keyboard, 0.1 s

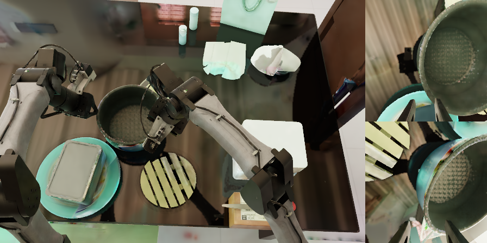R -46 766 368, -31 94 15, -84 -34 42, 46. L -258 763 409, 30 93 22, 93 -23 -29, 27. Camera 903, 2 90 44, 100 -2 0

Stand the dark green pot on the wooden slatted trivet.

L> d2 f1 w3 e1
